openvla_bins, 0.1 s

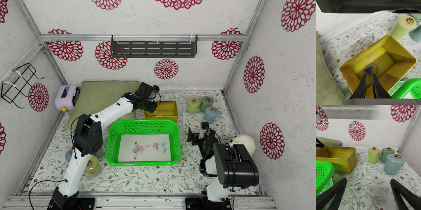R 217 127 887, -8 -62 78, 100 -6 5, 93. L -27 5 973, 37 11 92, 82 43 -38, 15. Camera 861, 1 -67 -75

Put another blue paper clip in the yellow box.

128 128 128 128 128 128 255 128 128 128 128 128 128 37
